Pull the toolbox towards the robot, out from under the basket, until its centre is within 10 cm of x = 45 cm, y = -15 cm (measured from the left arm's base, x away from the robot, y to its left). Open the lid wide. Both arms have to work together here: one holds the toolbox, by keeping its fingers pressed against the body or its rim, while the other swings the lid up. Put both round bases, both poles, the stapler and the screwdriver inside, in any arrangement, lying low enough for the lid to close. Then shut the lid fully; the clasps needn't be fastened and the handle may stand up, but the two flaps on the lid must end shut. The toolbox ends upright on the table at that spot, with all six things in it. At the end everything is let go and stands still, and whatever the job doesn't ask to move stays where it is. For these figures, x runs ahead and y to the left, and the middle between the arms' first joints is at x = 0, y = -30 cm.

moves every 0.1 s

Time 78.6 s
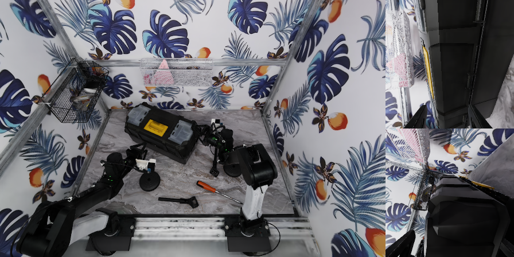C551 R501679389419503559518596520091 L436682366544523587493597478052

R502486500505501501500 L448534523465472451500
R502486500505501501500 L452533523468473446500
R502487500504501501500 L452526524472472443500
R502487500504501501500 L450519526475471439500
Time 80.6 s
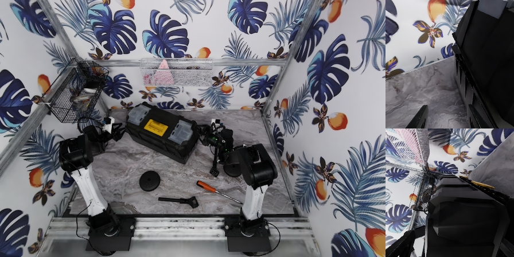C551 R501679390419503559517597518092 L392702417563512577577496437051

R502492501 L505531495478501483500
R502492501502500502500 L499529492478500484500
R502493501 L499527492478500485500
R502493501 L501528491478501485500
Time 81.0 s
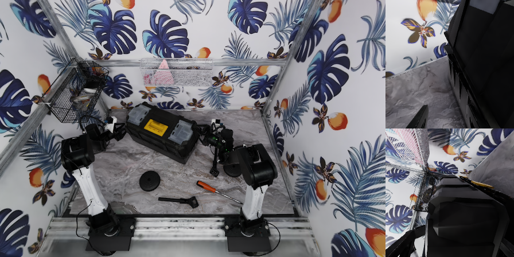C551 R501679390419503559516597517092 L395703417568513572573495432050

R502493501 L503528490477502485500
R502494501 L506528489477503485500
R502494501 L508529488477504484500
R502495501 L510528488477505484500
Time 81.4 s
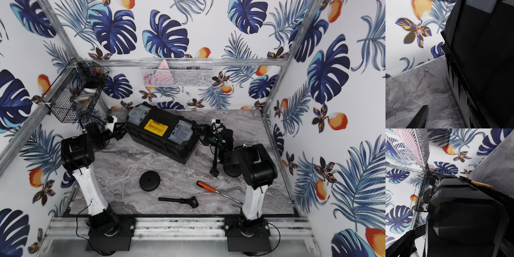C551 R502679390419503559516597517092 L395703417570514570571497429050

R502495501502500501500 L513528487476506484500
R502495501 L514527487476506484500
R502496501 L514525488477506485500
R502496501 L514525488477504484500
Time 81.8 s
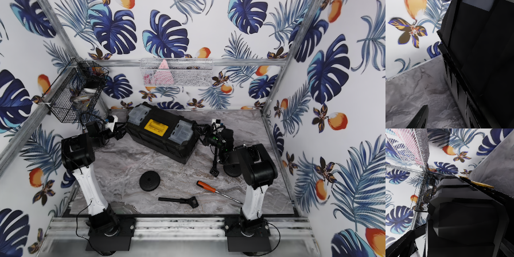C551 R502679390420503559516597516092 L396703417574515566567497426050

R501496501 L513526487477503484500
R501496501 L512525487476501484500
R501496501 L512525487476501484500
R501496500 L511525487476501484500
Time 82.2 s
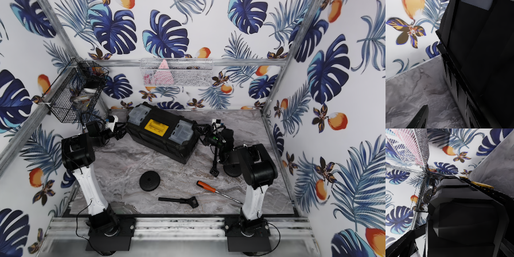C551 R502679390420503559516597516092 L396703417574515565566498425050

R501495500 L511525487476501484500
R501496500 L511525487476501484500
R500496500 L511525487476501484500
R500496500 L511525487476501484500
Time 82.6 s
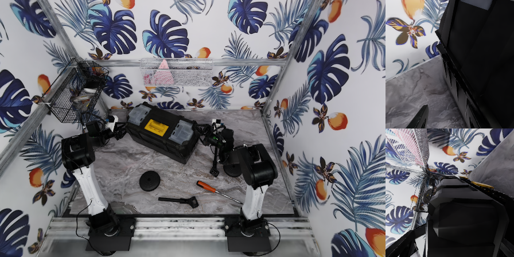C551 R502679390420503559516597516092 L396703417575515565566498425050

R500496500 L511525487476501483500
R501496500 L511525487476501483500
R501496501 L511525487476501483500
R500496500 L511525487476501483500
R500500500500500500500 L500500500500500500500
hold
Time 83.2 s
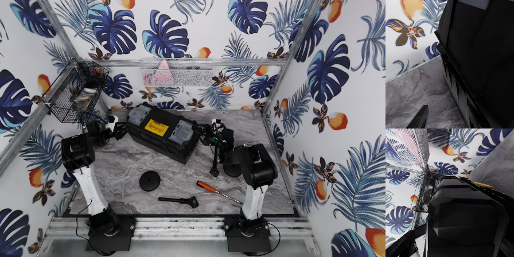C551 R502679390420503559516597516092 L397703418575515565565503424050

hold
L500503499492499494500
L500504498489498492500
L500504498489498492500
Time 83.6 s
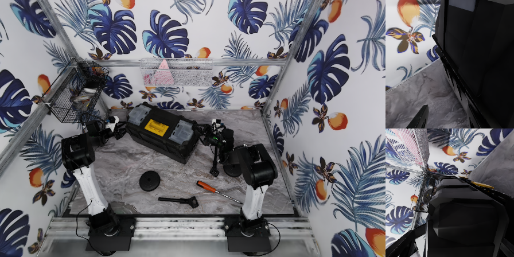C551 R502679390420503559516597516092 L397702418575514565564510424050

L500504498488498491500
L500503499491498493500
L500502499496499497500
L500500500499500499500
L500501499497499498500
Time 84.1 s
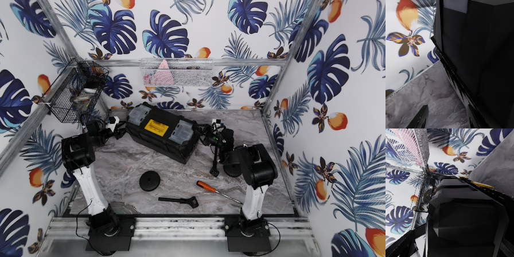C551 R502679390420503559516597516092 L397701418575514565562518424050

L500502499493499495500
L500503499491498493500
L500504498489498492500
L500504498489498492500
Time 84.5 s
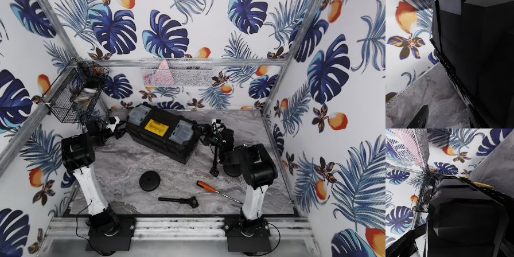C551 R502679390420503559516597516092 L397701418575514565561521424050

L500504498489498492500
L500504498489498492500
L500504498488498491500
L500504498488498491500
L500504498488498491500
L500504498488498491500
L500504498488498491500
L500504498488498491500
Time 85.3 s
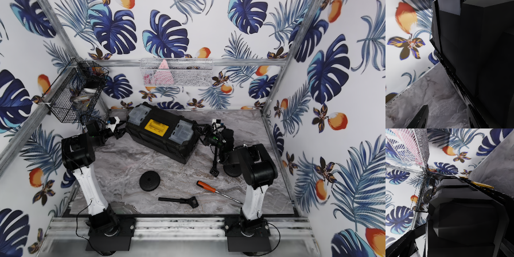C551 R502679390420503559516597516092 L397701418575514565561522424050

L499504498488498492500
L499504498489498492500
L499504499490498493500
L499503499491498494500
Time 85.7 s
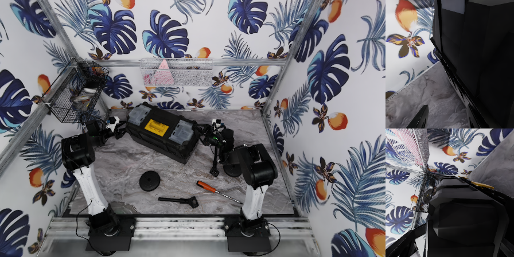C551 R502679390420503559516597516092 L397701418575514564562518424050

L499503499492498494500
L499503499492498494500
L499503499492498494500
L499503499492498494500
L499503499492498494500
L499503499493498495500
L499503499493498495500
L499503499493498495500
L499503499493498495500
L499503499493498495500
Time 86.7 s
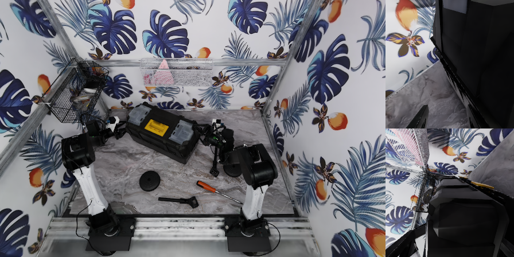C551 R502679390420503559516597516092 L397701418575514564562516423050

L499502499493498495500
L499502499495499496500
L499502499496499497500
L499501499498499498500
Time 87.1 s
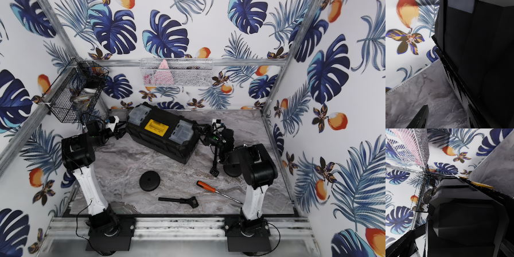C551 R502679390420503560516597516092 L397702418575514564563511423050

L499501499
hold
R501500500499500501500 L501502499
R503500500499499501500 L504502498
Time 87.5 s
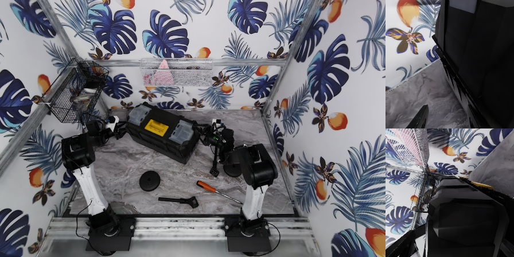C551 R502679390420503560515598516092 L397702418575514564564510424050

R504500501498499502500 L506503497501500500500
R505500502498499502500 L508504497
R506500502498499502500 L510503497
R506500503498499502500 L511504496
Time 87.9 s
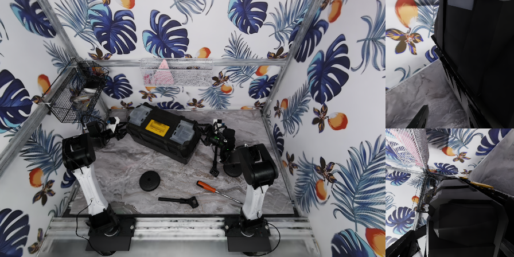C551 R504679390419503559514598514092 L398703417575513564564511424050

R506501504500500501500 L512504496
R506502505502500499500 L512504495
R502491498509500495500 L510502497
R499480491516499491500 L507499498
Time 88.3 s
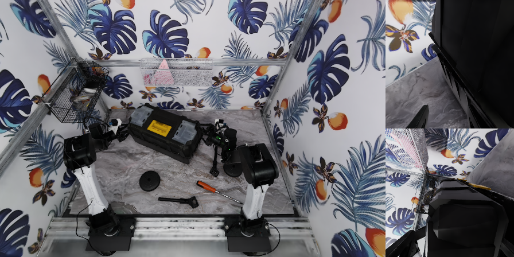C551 R506680391420503560515598515092 L401705415576513564563509423050

R494471484523498487500 L505497500
R493461479527498485500 L503496501
R489457474530497484500 L501495501
R486460472531496483500 L500495501
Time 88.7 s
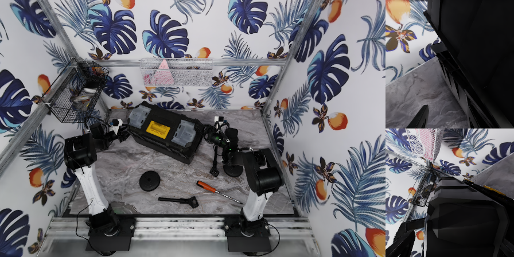C551 R505671386419501558527589536092 L402705415576514563563509423050

R485468470530497482500 L500495501
R484474470528497481500 L500495501
R483480468527497480500 L500495501
R483484466526497480500 L500495501
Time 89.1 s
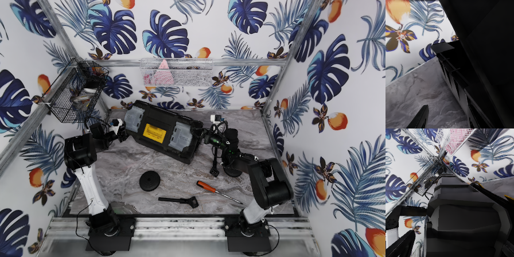C551 R500662377417498555538570560092 L402705415576513563563509423050

R483491465526498480500 L501495501
R483497465525498479500 L501495501
R483503466523498479500 L501495500
R484507466522499478500 L502495500
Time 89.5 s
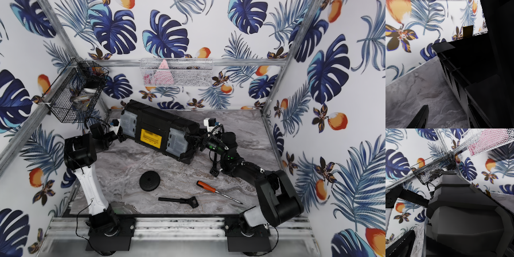C551 R494657366414497551545542578092 L402705415575514564564509424050

R485512467521500478500 L502495500
R486516467521500477500 L502495500
R486520469520501478500 L503495500
R487524470519502478500 L503495500
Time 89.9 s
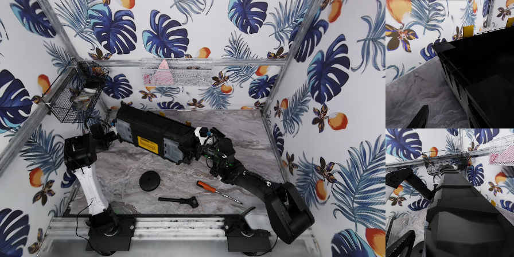C551 R488654354412497547546511588092 L402705415575514565564509424050

R489528473516502480500 L502495500
R491529476514503481500 L502495501
R494528482512504483500 L501496501
R497526488510506485500 L501495501
